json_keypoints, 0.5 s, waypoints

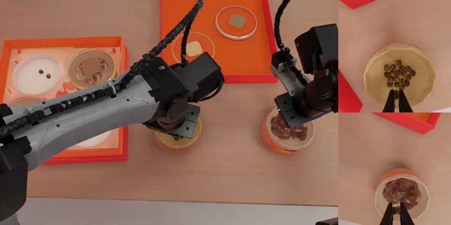R 265 -253 93, 18 4 -98, 36 -93 3, 12. L 246 -9 71, 15 -8 -99, -31 -95 3, 9. Camera -4 0 725, 39 0 -92, 0 -100 0
{"right": {"points": [242.9, -257.5, 210.9, 258.8, -237.9, 92.5, 270.4, -268.0, 93.5]}, "left": {"points": [227.8, -0.3, 189.4, 241.2, -22.9, 71.4, 250.2, 4.2, 70.7]}}

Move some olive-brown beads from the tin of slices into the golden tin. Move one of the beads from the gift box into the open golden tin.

{"right": {"points": [241.9, -257.7, 210.5, 261.0, -243.6, 92.5, 268.2, -262.3, 93.1]}, "left": {"points": [230.6, -1.1, 177.1, 248.0, -14.9, 58.7, 253.8, 4.3, 59.1]}}
